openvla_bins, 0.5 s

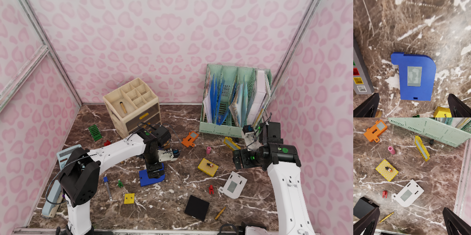R 272 157 759, -5 24 97, 99 -13 9, 96. L -97 224 891, 5 61 79, 26 76 -60, 96. Camera 912, -1 -63 -77

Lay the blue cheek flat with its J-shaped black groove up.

128 128 128 128 128 128 255 128 135 136 127 128 128 255
